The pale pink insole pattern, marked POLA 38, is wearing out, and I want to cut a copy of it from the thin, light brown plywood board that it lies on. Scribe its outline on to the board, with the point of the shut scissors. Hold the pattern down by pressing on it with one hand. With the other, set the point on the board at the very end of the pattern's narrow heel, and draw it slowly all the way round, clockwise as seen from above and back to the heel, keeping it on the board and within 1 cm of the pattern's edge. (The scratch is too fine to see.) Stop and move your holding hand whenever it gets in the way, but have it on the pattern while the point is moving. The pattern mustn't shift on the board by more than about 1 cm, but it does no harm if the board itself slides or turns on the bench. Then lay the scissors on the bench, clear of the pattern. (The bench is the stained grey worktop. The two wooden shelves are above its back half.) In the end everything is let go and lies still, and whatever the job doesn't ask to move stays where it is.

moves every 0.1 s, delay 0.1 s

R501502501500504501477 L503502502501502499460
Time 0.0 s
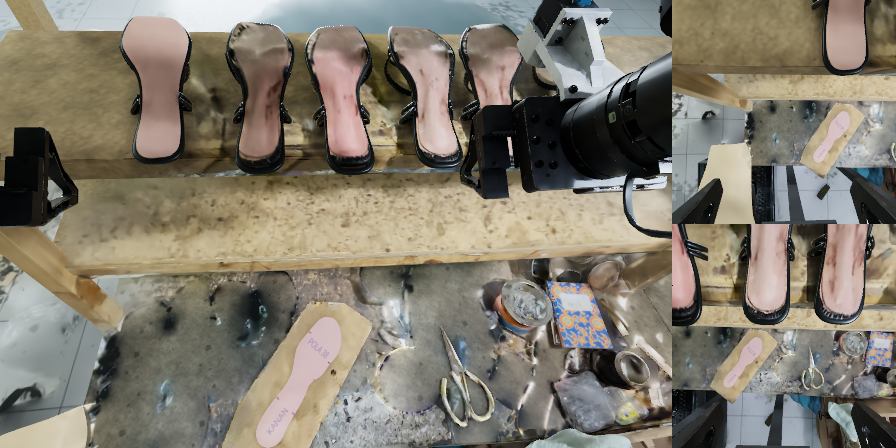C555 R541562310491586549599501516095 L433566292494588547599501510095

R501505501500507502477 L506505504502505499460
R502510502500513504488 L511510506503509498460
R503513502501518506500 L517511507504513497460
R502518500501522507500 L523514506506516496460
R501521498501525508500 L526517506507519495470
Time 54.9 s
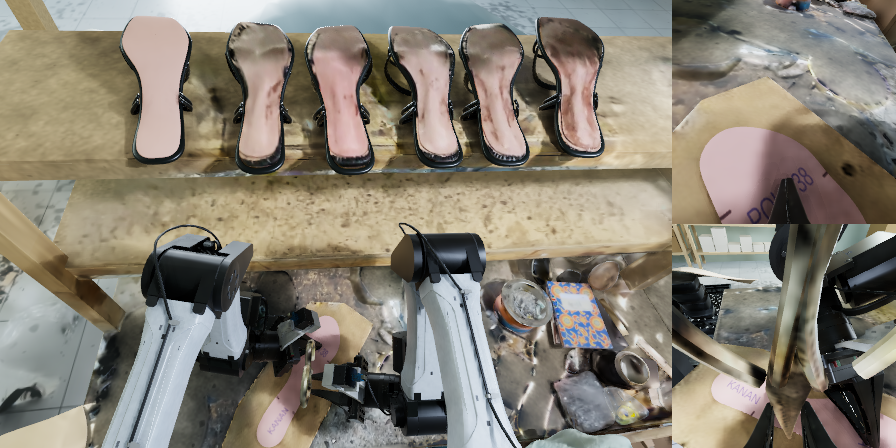C555 R495678282405528511510493599021 L501703307587546517526486405000

L499485507508503494500
L495480504511504493500
L485480498516506493500
L476481494520506493500
L468487491524505496500
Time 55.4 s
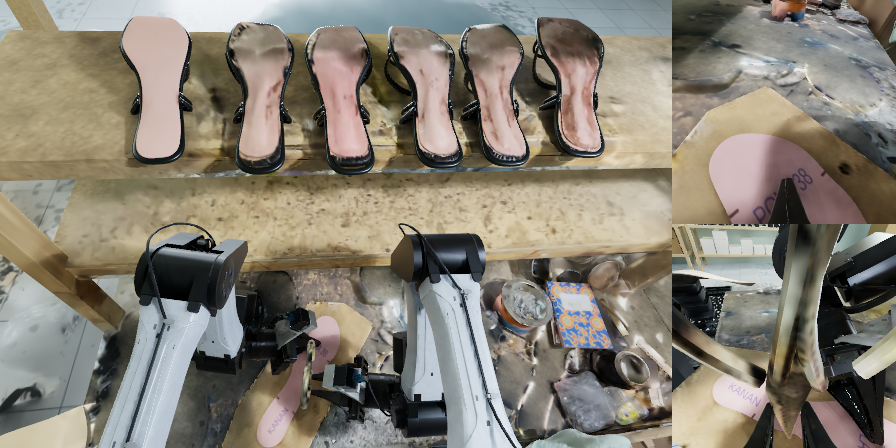C555 R495677281404527511510493599021 L499700307589542518523492403000

L464492488527504499500
L470493480529506503500
L477494472529507506500
L485494466529509508500
L487492466530510509500
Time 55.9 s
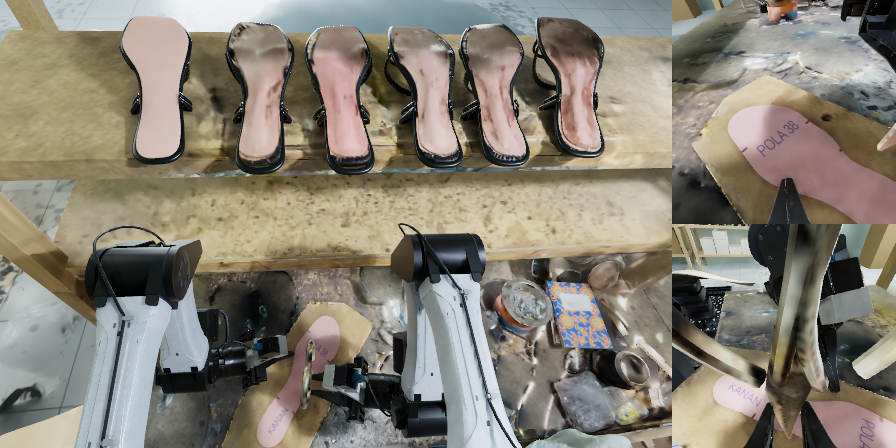C555 R495677281404527511510493599021 L486698300588540526521517404000

L485493474531508511500
L483495480530506513500
R501500511501501501490 L487498484528505515500
R501499521503501502490 L491501485526505518500
R502499536506502503490 L498502484523506518500
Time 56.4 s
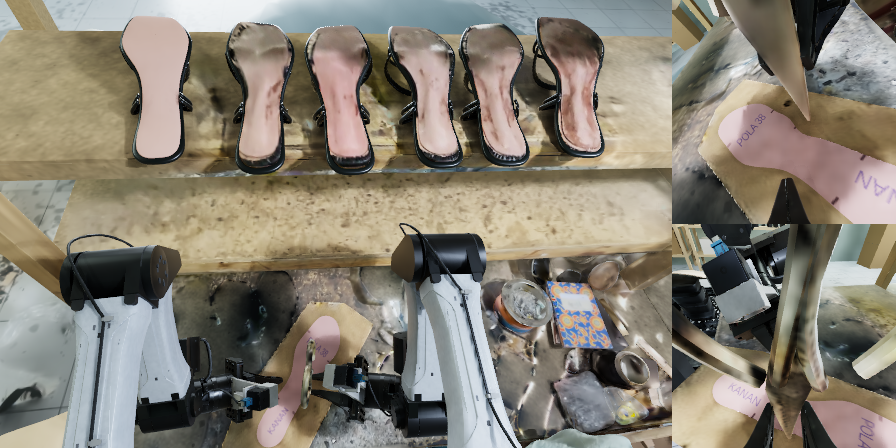C555 R495678282404527512510493599021 L482695288585543531509546412000

R502498546508502504490 L503503483519507518500
R501496544508502504490 L505504484514507515500
R501494546509502503490 L506509481509506512500
R501492547510501503490 L504513480506504509500
R502492553512502503490 L505516476503504508500
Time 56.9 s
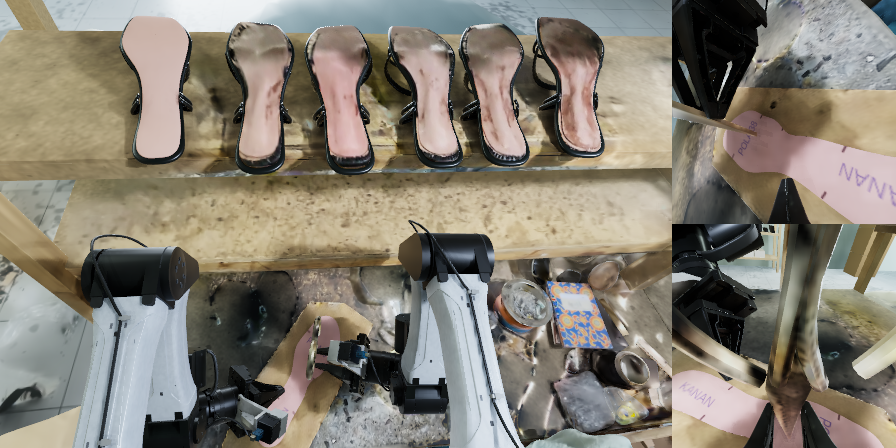C555 R496680295404523517515486598021 L483694284579552533491563423000

R502491543510501502490 L503513479502502506500
R502492541510501501490 L503511480500502504500
R501493541510501501490 L501511481
R501498541511501501490 L498515481496500504500
R502502536509501501490 L494518481494498506500
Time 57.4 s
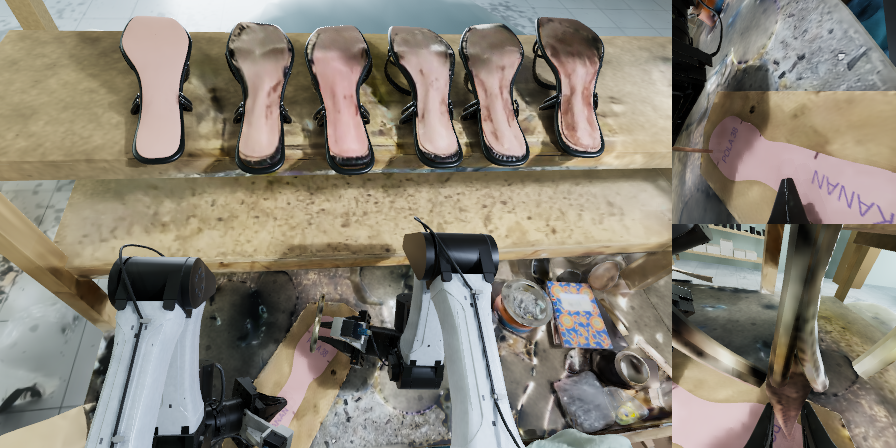C555 R497681309404519522517476596021 L485698279576556532485565425000

R501503520505501500490 L492520483492497508500
R500504507 L490523481490496509500
R499502502 L489525477489496509500
R499501503 L489525476488497508500
R499501503 L489525477489497508500
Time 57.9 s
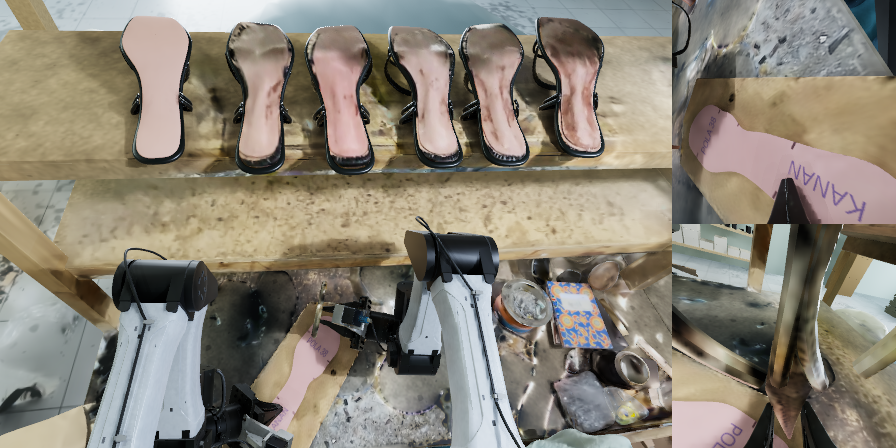C555 R498681315404518524518470594021 L482702277571562533482561423000

R499501502 L490524476488497508500
L489526474487496509500
R500500502 L487528473486496510500
R500500502 L485530472485495511500
L484532470484495513500
L483534468483495514500
L482535468483494514500
L481535468483494514500
L481535468483494514500
L482535468483494514500
L482535468483494514500
L482535468483494514500
L482535468483494514500
L482535468483494514500
L482535468483494514500
R498501499 L481535468483494514500
R495502498500499499490 L481535468483494514500
R493502497 L482535468483494514500
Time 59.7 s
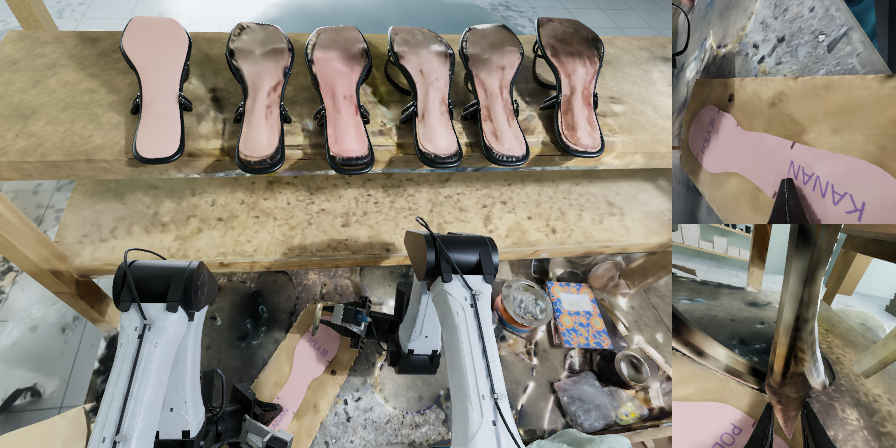C555 R498681315405518524518470594021 L482702277571562533482561423000

R491503495499498499490 L482535468483494514500
R491503494 L482535468483494514500
R491504495499499498490 L482535468483494514500
R492506496499500497490 L482534468483494514500
R492506497499501496490 L481535468483494514500
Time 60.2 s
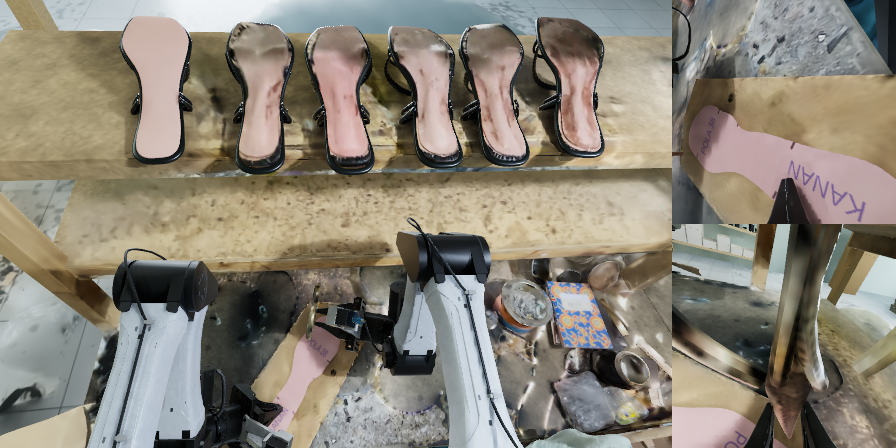C555 R495682314404519522516471594021 L482702277571562533482561423000

R496506499499502496490 L481535468483494514500
R499507503500504495490 L482535468483494514500
R502506506500505495490 L482535468483494514500
R502505504500504496490 L482535468483494514500
R502504504501504496490 L482535468483494514500
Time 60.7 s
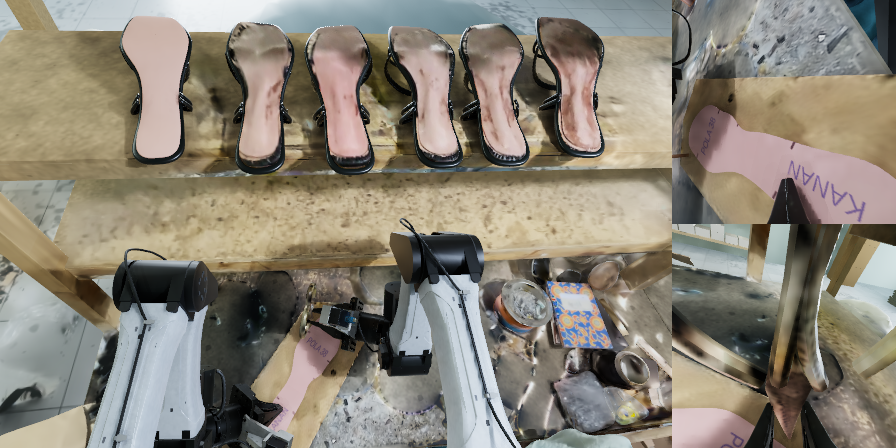C555 R494685316406524526518471594021 L482702277571562533482561423000

R502504506501504496490 L482535468483494514500
R504506508501506495490 L482535468483494514500
R504506508501506495490 L481535468483494514500
R500500500500500500490 L481535468483494514500
L482535468483494514500
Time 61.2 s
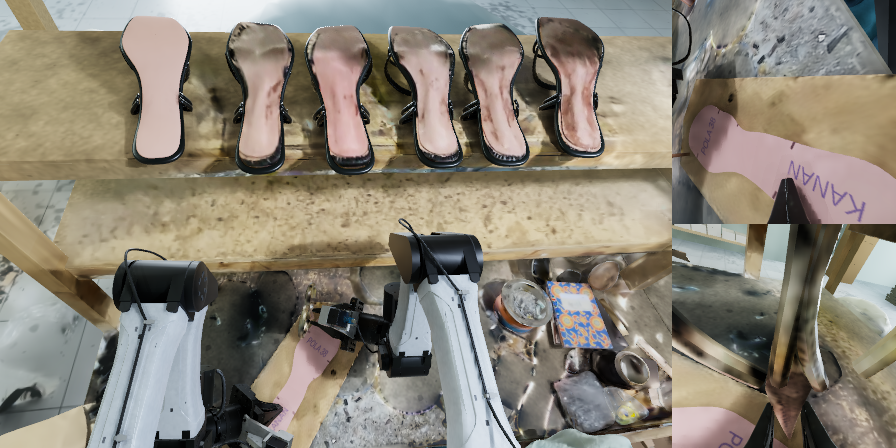C555 R493685316407525527519470594021 L482702277571562533482561423000

L482535468483494514500
L482535468483494514500
R502502502500502499490 L481535468483494514500
R505502504500503499490 L482535468483494514500
R506503505500504498490 L482535468483494514500
R507505505499505498490 L482535468483494514500
R509506506498506497490 L481535468483494514500
R512508507498507496490 L482535468483494514500
R512509507498508496490 L482535468483494514500
R514509505497508496490 L482535468483494514500
R514509502496507497490 L481535468483494514500
R516509502495507498490 L482535468483494514500
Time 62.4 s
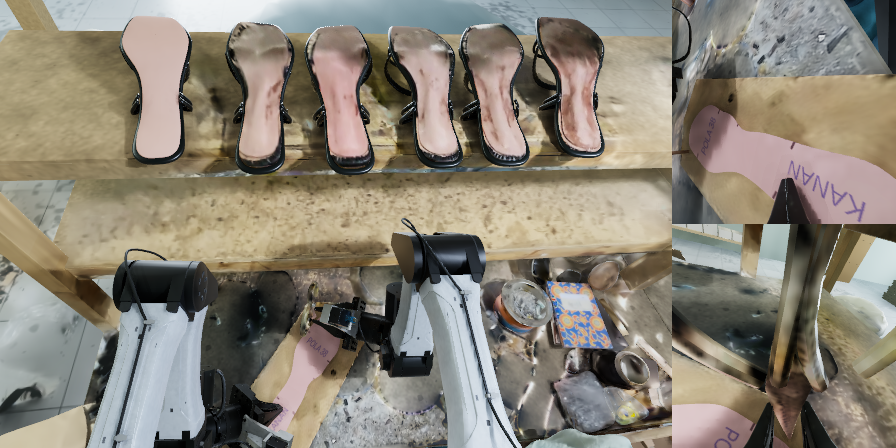C555 R495685316407525528520470593021 L482702277571562533482561423000

R517509502495508498490 L482535468483494514500
R516509501495507498490 L482535468483494514500
R514509497494507498490 L481535468483494514500
R514509495493506498490 L482535468483494514500
R514509493493506499490 L482535468483494514500
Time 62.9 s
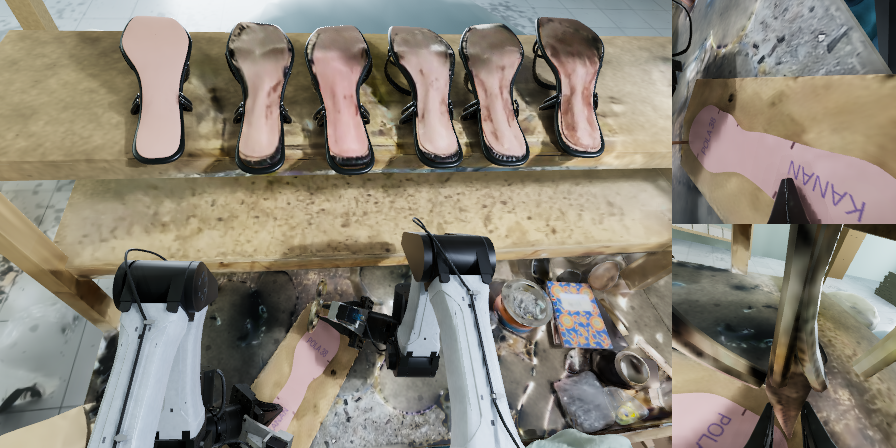C555 R499685318409525533525470592021 L482702277571562533482561423000

R513509493492505499490 L482534468483494514500
R512509491492505499490 L481535468482494514500
R511509489491505500490 L482535468482494514500
R511509487491504500490 L482535468482494514500
R510509486490504500490 L482535468483494514500
